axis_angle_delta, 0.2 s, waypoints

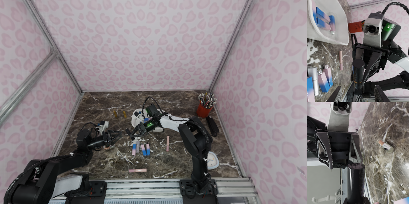R 245 58 145, -41 87 -27, 33 -14 -93, 19. L 246 130 154, 41 -91 -11, -9 -16 98, 45. Camera -115 -56 885, 64 -1 -77, -1 -100 1

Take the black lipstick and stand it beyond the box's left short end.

right position: 0.2 0.1 0.4; rotation: 0.94 -0.21 0.28 1.0; gripper: 0.0
left position: 0.0 0.0 0.4; rotation: -0.02 -0.98 -0.17 1.3; gripper: 4.6
